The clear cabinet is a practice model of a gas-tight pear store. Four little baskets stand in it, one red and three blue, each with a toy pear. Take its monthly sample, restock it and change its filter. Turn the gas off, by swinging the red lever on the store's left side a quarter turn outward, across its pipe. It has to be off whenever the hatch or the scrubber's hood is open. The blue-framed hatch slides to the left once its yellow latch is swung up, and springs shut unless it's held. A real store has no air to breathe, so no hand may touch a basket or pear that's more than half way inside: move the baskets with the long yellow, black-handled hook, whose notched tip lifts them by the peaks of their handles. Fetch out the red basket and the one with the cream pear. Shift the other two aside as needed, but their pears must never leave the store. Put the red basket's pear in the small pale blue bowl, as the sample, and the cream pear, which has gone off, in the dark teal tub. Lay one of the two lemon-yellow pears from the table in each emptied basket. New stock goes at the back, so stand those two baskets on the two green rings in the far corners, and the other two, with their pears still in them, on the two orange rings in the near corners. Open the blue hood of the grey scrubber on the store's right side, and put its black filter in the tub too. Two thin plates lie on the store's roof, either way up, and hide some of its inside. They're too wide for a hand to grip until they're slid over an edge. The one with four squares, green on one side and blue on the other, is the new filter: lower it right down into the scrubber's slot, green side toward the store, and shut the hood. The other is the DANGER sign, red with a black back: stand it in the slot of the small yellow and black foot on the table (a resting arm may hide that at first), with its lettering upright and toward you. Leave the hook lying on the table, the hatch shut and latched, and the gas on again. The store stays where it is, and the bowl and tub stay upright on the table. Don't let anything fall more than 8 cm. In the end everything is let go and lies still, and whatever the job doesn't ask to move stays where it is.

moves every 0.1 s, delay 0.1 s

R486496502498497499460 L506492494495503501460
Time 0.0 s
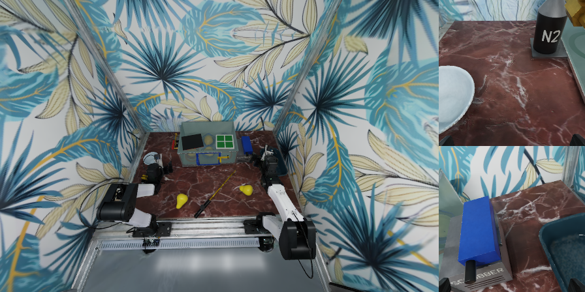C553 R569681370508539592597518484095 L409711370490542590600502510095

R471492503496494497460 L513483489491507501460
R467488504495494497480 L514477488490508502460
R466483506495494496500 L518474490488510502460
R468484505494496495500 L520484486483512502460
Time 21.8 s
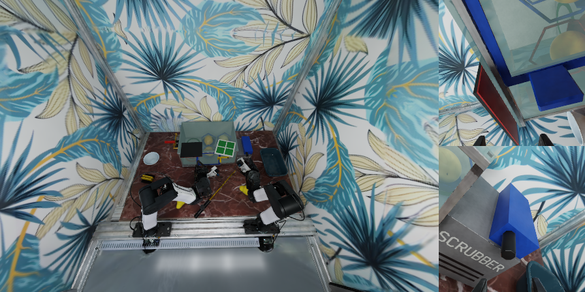C553 R553696370505511599570429504036 L470688357465501594472595488044

R497498503 L507495503
R497499503 L507495504
R498499502 L506497503
R498499502 L504499502
R498499502 L503500501
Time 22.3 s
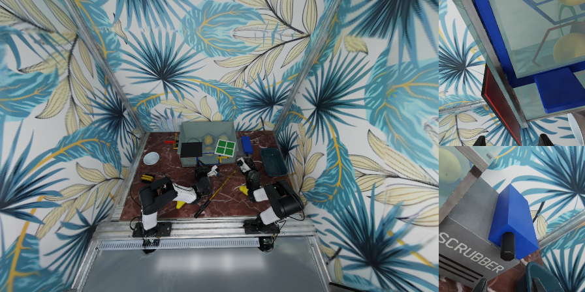C553 R553696370505511599570429504036 L471686357465501594474596489044

R498499502 L503501501
R498499502 L503501501
R498499502 L503501502
R498499502 L502501502
R498499502 L503501502
R498499502 L503501502
R498500502 L503501502
R498500502 L503501502
R498500502 L502501502
R498500502 L502501501
R498500502 L502502501
R498500501 L502502501
R496499516502497502500 L498500500500506500500
R493498531504495502500 L494499500500510499500
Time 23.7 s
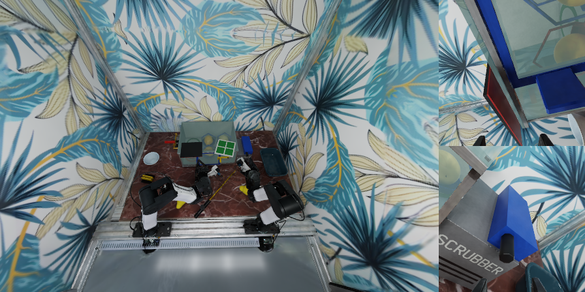C553 R552696370505510599570429504036 L471686357465501594474596490044

R492497535504494503500 L492499499499512499500
R496499529503495502500 L490494499500515496500
R499499521502497501500 L488493500499518495500
R505493513501498506500 L486496500499520495500
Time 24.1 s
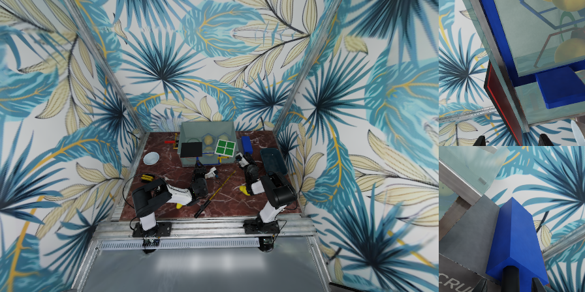C553 R551695380501508600571430505036 L469685356476501597474596492044

R511485507499498511500 L488497499498522495500
R513484502498498519500 L491498499498523495500
R512482500498497525500 L492500498497524496500
R512486501499498528500 L493500497497524496500
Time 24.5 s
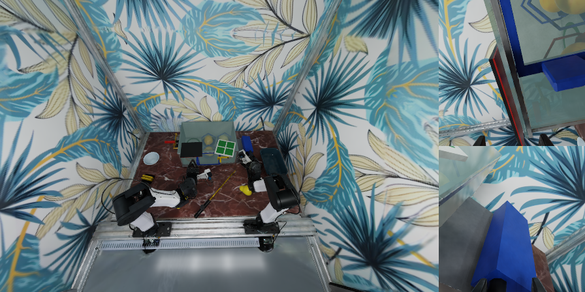C553 R553692383499509600578437507036 L463683356493502600477597496044

R515486501499499530500 L494501495497525496500
R517486502500500530500 L495502494497525496500
R519486501500500530500 L495504494496526497500
R520488501500500530500 L496505494496526497500
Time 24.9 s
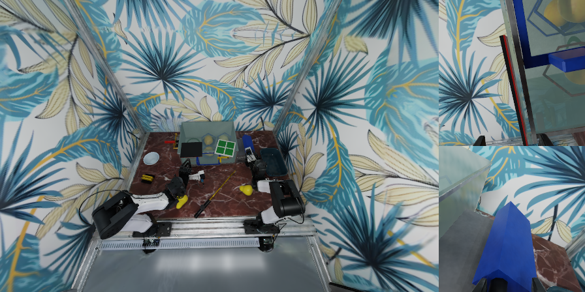C553 R557689383493512599591460511036 L457681356512503599481598500044

R522490501499501530500 L498506493496526497500
R522497502498501530500 L500508493495527497500
R522504503496501530500 L501509492495528497500
R522507503497501529500 L501508492495528496500
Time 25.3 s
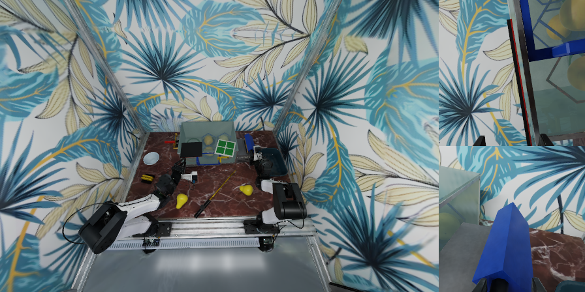C553 R562687383489511599598488512036 L452679357530503595484599502044

R522509504498500529500 L503509491495529496500
R521512504498500529500 L504508491495529496500
R520514503497500529500 L503508490495529496500
R518514501497500529500 L504506491495529495500
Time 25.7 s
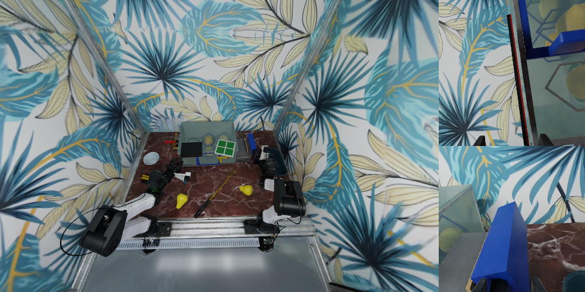C553 R568688384486510599598515512036 L448681358549504587487599502044

R517515501497499530500 L503499492497529494500
R517516501497500522500 L503493493499529494500
R517516501497500514500 L501492493500528494500
R512511500498500507500 L501493492500528494500
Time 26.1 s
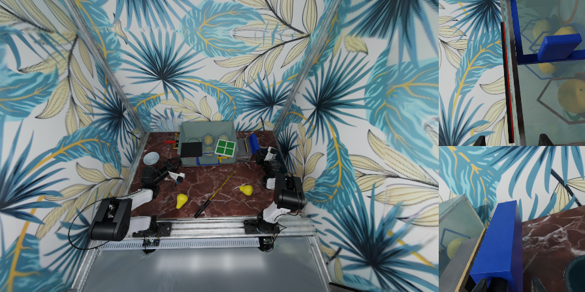C553 R574692385484509598592538511036 L445683359567506574492600500044

R507508500499501504500 L499495491499527495500
R497505487497503502500 L498495491499527495500
R490504474495505502500 L496495491499526495500
R491504475495505502500 L498498490498520496500
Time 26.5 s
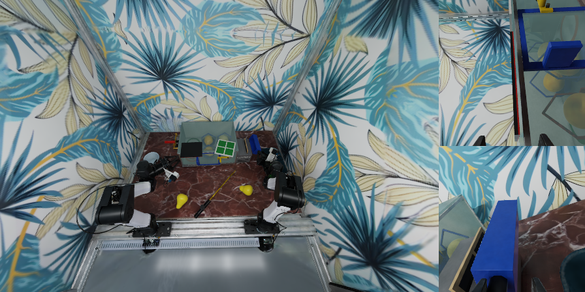C553 R575693383485510598590542510036 L442681361581502558497600502044

R492501470493502500500 L501499488498514498500
R496503467489499498500 L503498488498509499500
R494507457485497496500 L501499492498505499500
R491498463483497492500 L500500495497503499500
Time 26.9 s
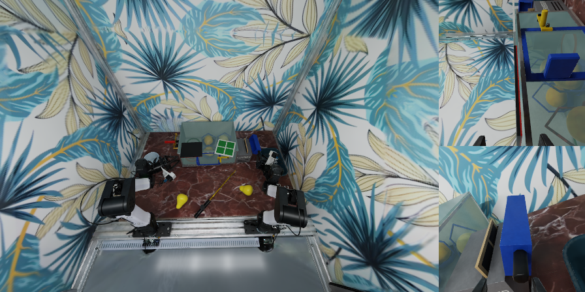C553 R572688374486512598591541508036 L442681359588500547499600502044

R489496471478498490500 L499500496497502499500
R490499480476499490500 L498501497497501499500
R488498485474499488500 L498501497497501499500
R487504486472499486500 L498501498497501499500
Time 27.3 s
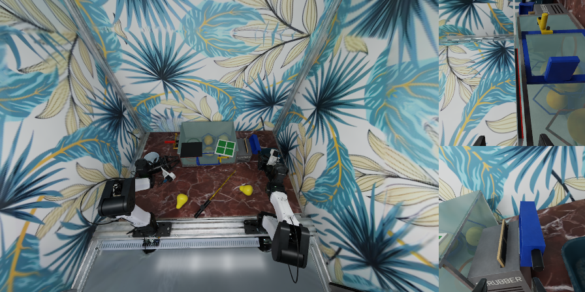C553 R569676366486520597595531507036 L443681358589500546499600503044

R485520497469499484500 L498501498497501499500
R486532507468499483500 L498501498497501499500
R488543518470499484500 L498501498497501499500
R491547523473500484500 L498502498497501499500
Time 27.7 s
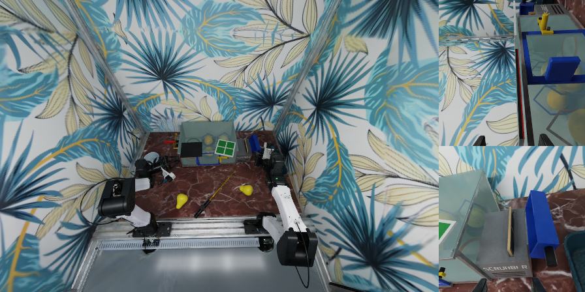C553 R562674368486543589598519506036 L443681358589500546499600503044

R494540521479500486500 L498502498496501499500
R495524519486500488500 L498502498496501499500
R497515518490500490500 L498502499496500499500
R497513515491500491500 L498502499496500499500
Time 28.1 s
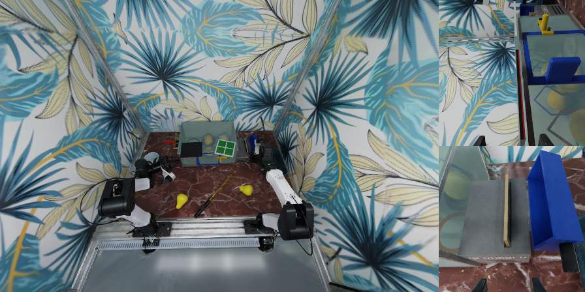C553 R558685376491563577600508505036 L443680358589499545499600503044

R497514512492500492500 L498502499496500499500
R498513509493500494500 L498502499496500499500
R499512507494500495500 L498502499496500499500
R499511507494500495500 L498502499496500499500
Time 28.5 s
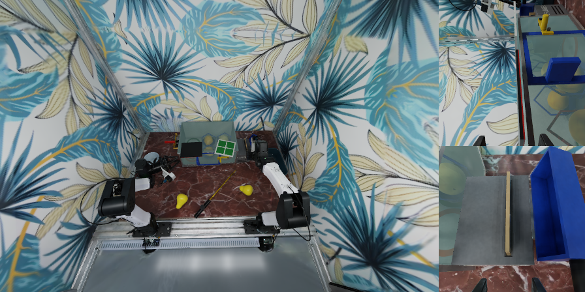C553 R556688380495568573600502505036 L443681358589500545499600503044

R498510507495500496500 L498501499
R497510507495500496500 L499501498
R499509504496500496500
R499508503496500497500
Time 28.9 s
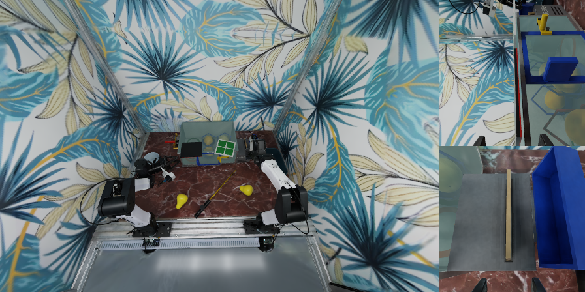C553 R555690382497570571600500505036 L442681358589500546500600500044

R500506502498499499500
R499505502500499502500
R499504502
R499504502
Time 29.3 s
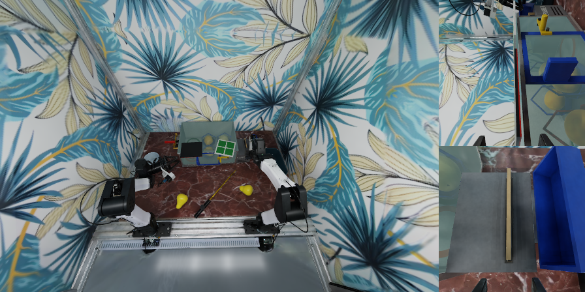C553 R555690382497571570600499505036 L442681358589500546500600500044

R498505501
R498505501
R499505501
R499505501
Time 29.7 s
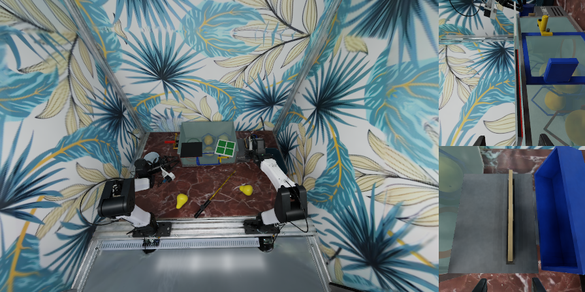C553 R555690383496570571600500506036 L442681358589500545500600500044

R499506501
R499505501
R500505501
R500506501
R499506501
R499506501
R499506501
R499506500
R499506500
R499506500
R499507500
R499513509 L505501509
R498518516500499501500 L509502515501499500500
R497522521 L512503520501498501500
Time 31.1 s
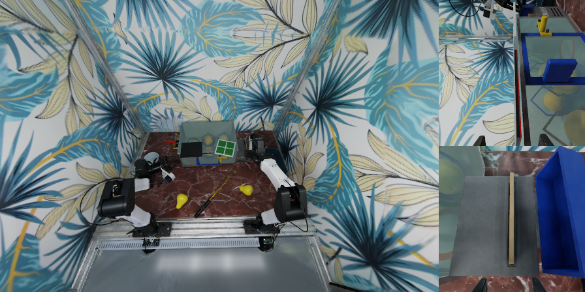C553 R554691384496570571600500506036 L443681358589500545500600500044

R498518521501498501500 L512504522501497501500
R499508516503499501500 L507502519501496501500
R500504514503499500500 L506503517501497501500
R501504513 L507502516501499500500
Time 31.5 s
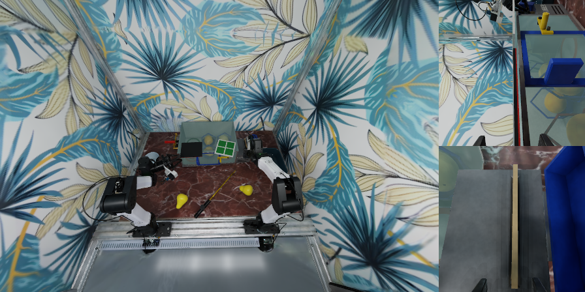C553 R553697388495571570600501507036 L445682362589501546500600499044

R501508511 L508502515
R502510510500500500500 L508501514501501500500
R502508510 L507499513
R502507510500501499500 L508499513
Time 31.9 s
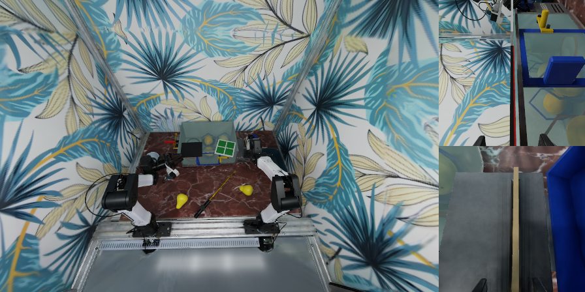C553 R553699390495571570600501507036 L447682364589501545500600499044

R502507510 L508500511501501500500
R502504509 L506501510
R502501507 L504501509
R502499506 L503501507
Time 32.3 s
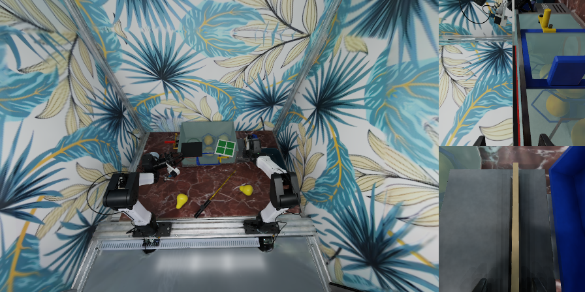C553 R553701391495571570600500507036 L448682366590500544500600500044

R502499506 L503502506
R502499505 L503502506
R502499505 L503502506
R502499505 L503502506
R502499505 L503502506
R502500505 L503501506
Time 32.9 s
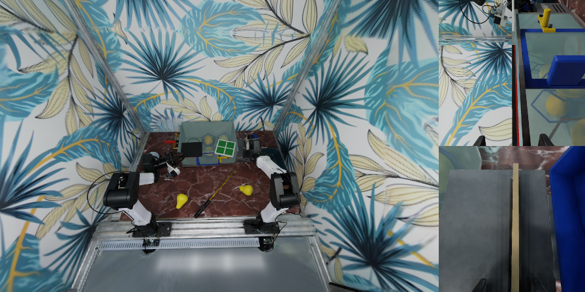C553 R553701391495571570600500507036 L449682366590501544500600499044

R502500505 L501499505
R502501503 L500498503
R502501502 L500498502
R502501502
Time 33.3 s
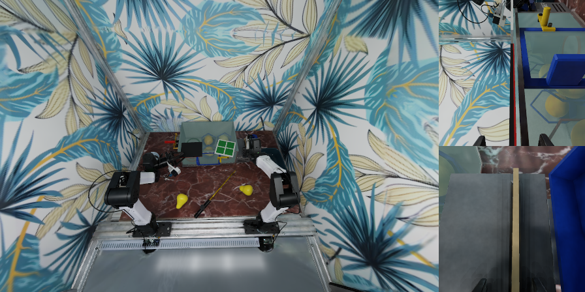C553 R553701392495571570600501507036 L449683367590501544500600499044

R502501502
R502501502
R502501501
hold
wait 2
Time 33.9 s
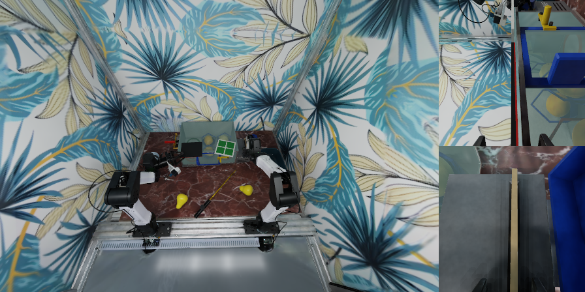C553 R553701392495571570600500507036 L449682367590500544500600499044

hold
R501500500500500500463 L500500500501500500460
R500500500500500500463 L500500500501500500460
R500500500500500500487 L500500500500500500479
R498500500500499501495 L500500499500500500495
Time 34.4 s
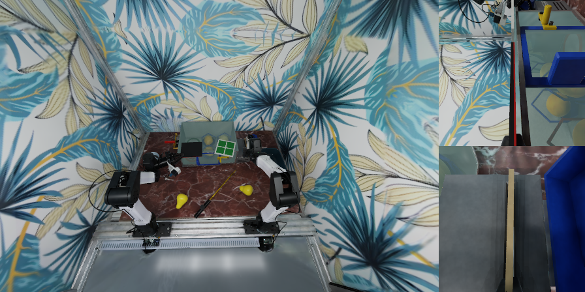C553 R554701392496571571600500506004 L449682367590500544500600500005

R498500500500499501495 L500500499500500500495
R498500500500499501495 L500500499500500500495
R498500500
R498500500
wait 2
R499486496499500500495
R500471493
R501458489498500500495
R501458489
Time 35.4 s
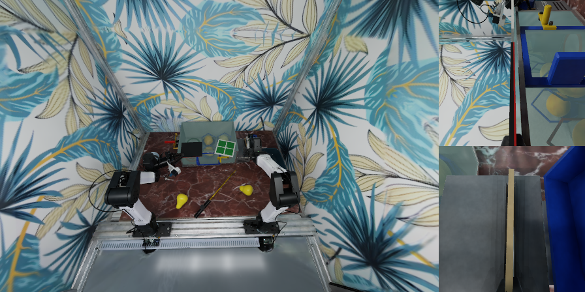C553 R554699392496572569600500506004 L449682367590500544500600500005

R501449487 L500486498500498500495
R501445487 L501472496501495500495
R501443488498500499495 L501477493501489500495
R501444488497501499496 L501489490501483501495
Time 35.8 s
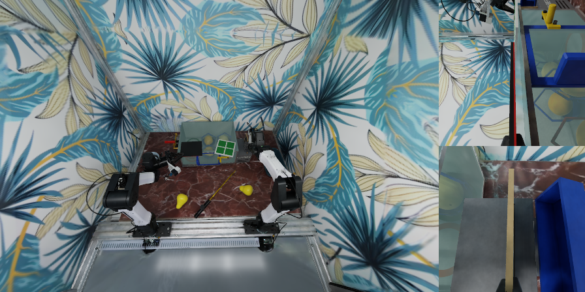C553 R554684393496571570600500506004 L449678367589500546500600500005

R502462486496500499495 L500505493498485501495
R501474472496501499495 L498507499498484501495
R501486458495501498495 L497500503501484501495
R501486452496501498496 L498496501503484501495
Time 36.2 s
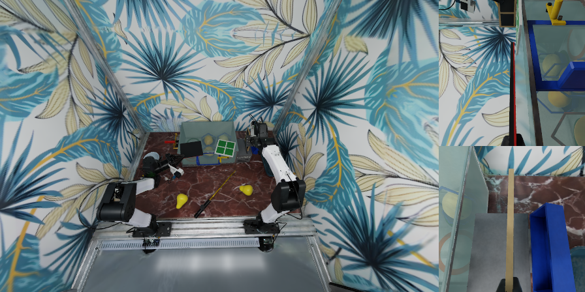C553 R554671391496572570600500506004 L451679363582502558500600497005

R506481450498501496495 L498493500504484501495
R508482450499500494495 L497493501504484501495
R511487448498500493496 L497493501504483501495
R508495461497500494496 L496494502504487501495
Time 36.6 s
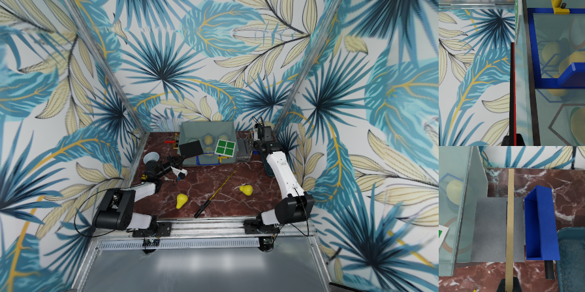C553 R556664378498572570600497506004 L452679362573502568499600497005

R513486473496501490496 L496494502504487501495
R518478484496501487495 L495493503504486501495
R523467488497501484496 L498492500504486501495
R520471490498501487496 L497490500504488500495
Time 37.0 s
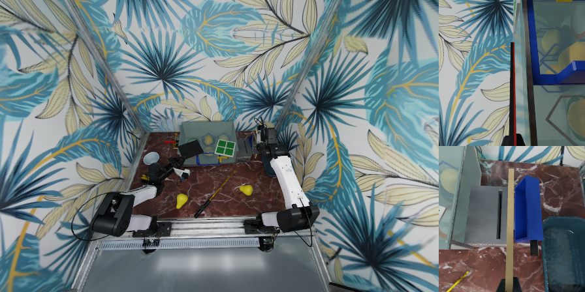C553 R560658372503573569599489506004 L453679362565503576499600497005

R524476488498501484496 L496490501504486500495
R530479486496501480496 L496491502504483500495
R528482487497501480496 L497491501504484500495
R531480485501501478496 L495490501505482500495
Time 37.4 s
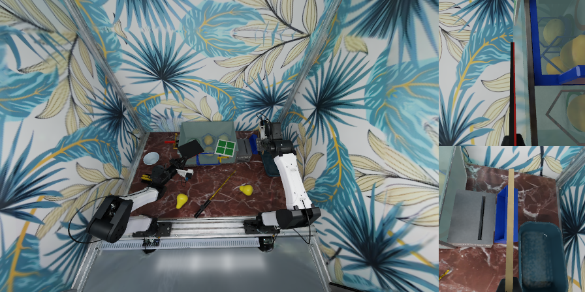C553 R566648371513570570597476507004 L455679362556503583499600497005

R534481482504501476496 L493489502505479500495
R540485480505501473496 L498484506506476499495
R542487481506502471496 L500478511507475497495
R540500487506502471496 L497478512507474497495
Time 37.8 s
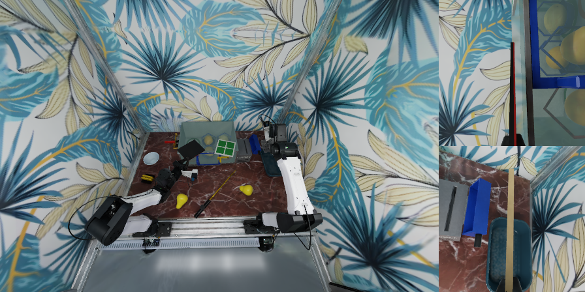C553 R575646367527565571589455507004 L458680361543504590498600496005

R537512492506501472496 L495477513508474496495
R529512496506501477495 L491476509508478496495
R523513498507501482495 L492476508508481495495
R518512501510501485495 L493476507508482495495
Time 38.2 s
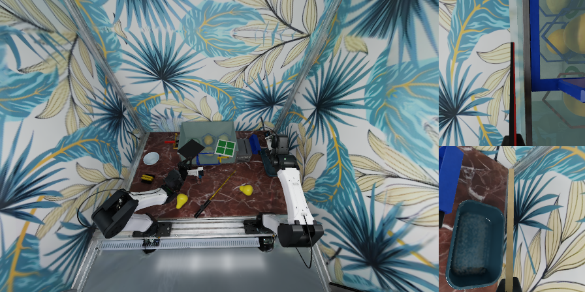C553 R585655364541557571576436508004 L460680362524505597497600496005

R517520499509502487495 L498478506507483495495
R513512499508502490495 L498480505507487496495
R512511501509502491495 L497480505506487496495
R512513501510502491495 L497481505506486496495
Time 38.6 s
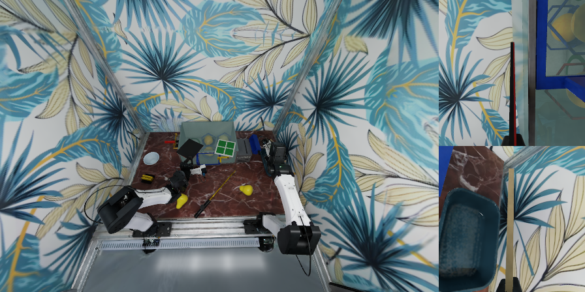C553 R589665363546552572569428508004 L460680363511503599497600497005

R513523498509502491495 L501482505506485495495
R511516498507502493495 L501484504505488496495
R510514500507502493495 L499485505505488496495
R510514502508502493495 L498484505505487496495
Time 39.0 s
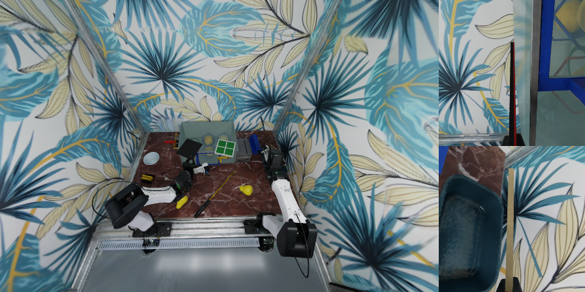C553 R591677362549549573564424508004 L461680364500503600497600497005

R510525501505502493495 L501486505505486496495
R509521500504503494495 L501487504504489496495
R508522501504503495495 L501488504504488496495
R508522501506503496495 L501488504504486497495
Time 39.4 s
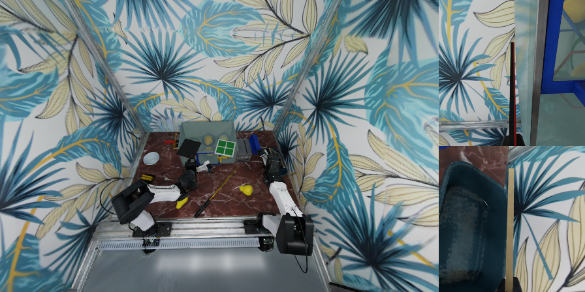C553 R593687362551547573561421509004 L462679364489502599497600498005

R508527499505503496495 L503490505503485497495
R507531498505503497495 L503494504503485497495
R505526499506502497495 L500496504503486497495
R504519500508502497495 L500499504503487497495
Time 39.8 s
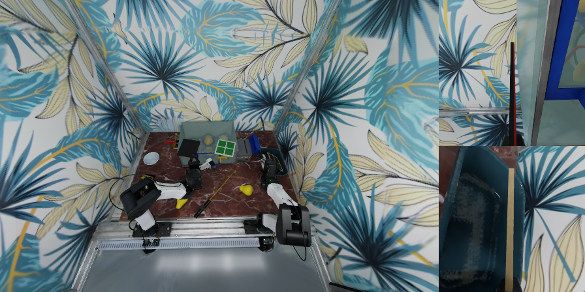C553 R594700362552547571559420510004 L464679366476501597498600498005

R504505502508502498495 L499496502503491497495
R503500504509502498495 L500496502503495497495
R503499505509502499496 L500496501503498497495
R502506503506501499496 L502499502502500497495
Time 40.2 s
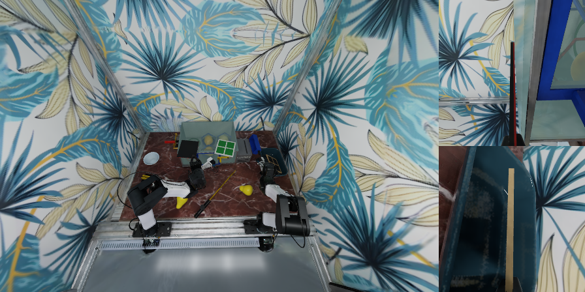C553 R594706362552545573558419508004 L464681366468501595498600498005

R501508501504501500495 L503501502
R501505501505501500496 L503501502
R500502501505501500495 L503502502
R500503500505501500496 L503502502502501497495
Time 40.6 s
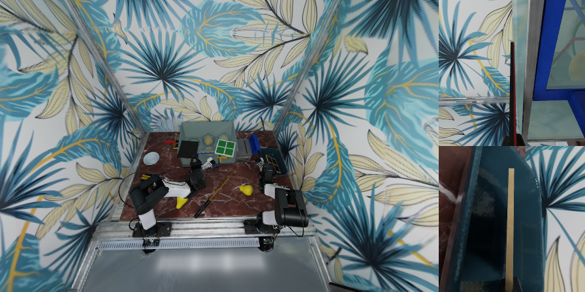C553 R594710363552544573558419508004 L464682366468501595498600498005

R499504500504500501495 L503501502
R499505500504500501495 L502501502
R499502499504500501496 L502500502
R500499499504501501496 L502500501
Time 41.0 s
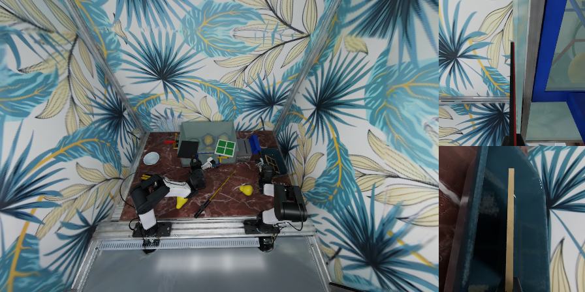C553 R594712364551544574558419507004 L464682366468500595499600499005

R500497498503501500496 L502500501
R500497498503501500496 L502500501
R500498497 L502500501
R500498497 L502500502
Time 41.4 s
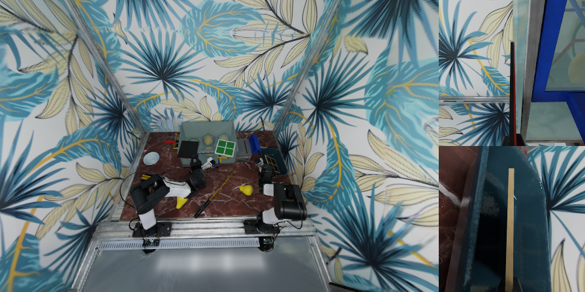C553 R594712365551543575558419507004 L464682366468500595499600499005

R500499497 L502500501
R500499497
R500499496
R500500496
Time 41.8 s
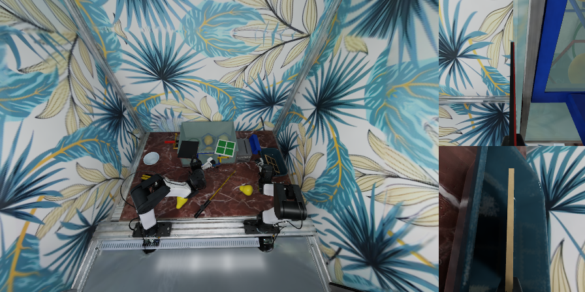C553 R594712365551542575558419506004 L464683366468500595500600500005

R500500496
R500500496
R500500496
R500500496
R500500497
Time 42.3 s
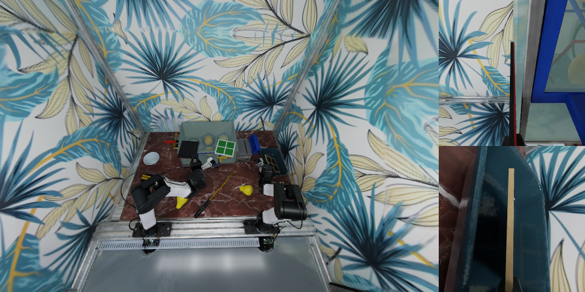C553 R594712365551542575558419506004 L464683366468500595500600500005

R500499498
R500499497
R500499497
R500499497
R500499497501501501540 L501499501500500500539
R500499497501501501540 L501499501500500500539
R500499497501501501526 L501500501500500500526
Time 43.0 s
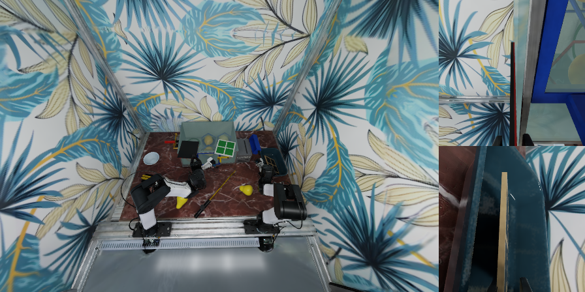C553 R594710365552540576558419503030 L464682366468500595500600500029

R498511494496500502500
R498511494496500502500
R498511494496500502500
R498511494496500502500
R498511494496500502500
R498511494496500502500
R492500485496500502500 L503500489
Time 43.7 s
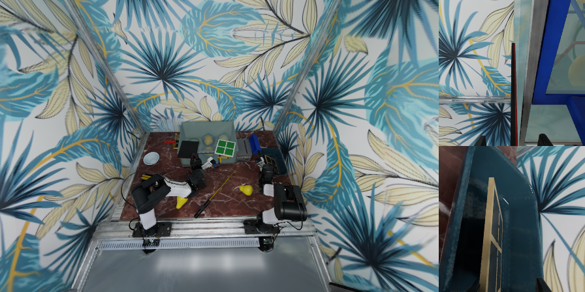C553 R595709365552538576558418501043 L464682367468500595500600500043

R486490477496500502500 L506500478
R486485475497501501500 L506500474
R484478478498501503500 L497501475499503501500
R484475478498503506500 L487499478499505501500
